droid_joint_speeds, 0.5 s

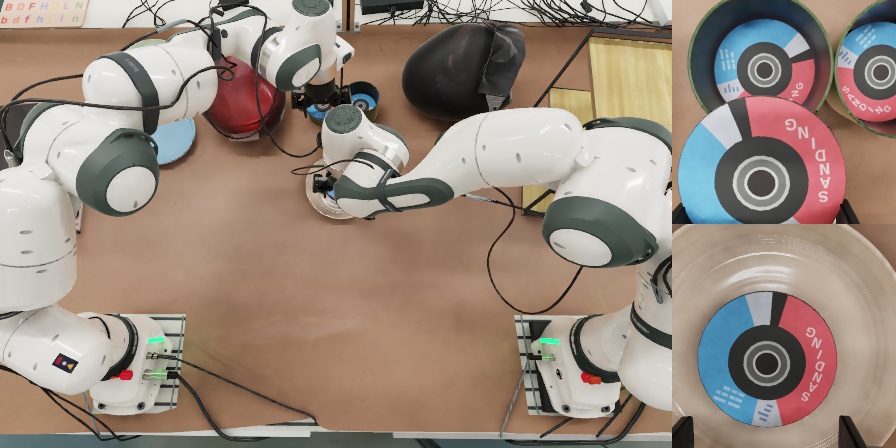R joints 48 39 7 -99 -8 137 57, 384 21 47, 0 0 -100, 4 -100 0, 89. L joints -25 44 -16 -79 11 122 -43, 580 71 125, 1 -2 -100, -1 -100 2, 87. Camera -37 23 1038, 32 1 -95, 0 -100 -2

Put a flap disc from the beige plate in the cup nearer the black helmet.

[0.00, 0.00, 0.00, 0.00, 0.00, 0.00, 0.00, 0.00, 0.02, 0.01, -0.03, 0.01, 0.03, -0.01, -0.03, 0.20]
